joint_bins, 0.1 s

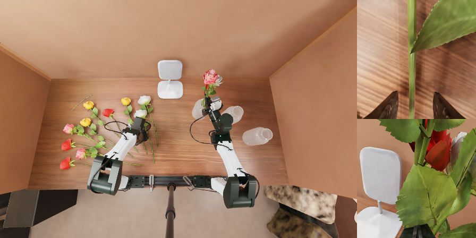R joints 3 87 45 36 -18 -8, 457 -182 269, 93 35 -6, 36 -93 8, 3. L joints -13 98 47 -38 1 -40, 254 189 20, 1 0 -100, 47 -88 1, 34. Camera 149 -7 998, 24 -4 -97, 1 -100 4

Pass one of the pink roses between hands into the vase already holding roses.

128 127 128 128 129 128 73 128 128 128 128 128 128 95
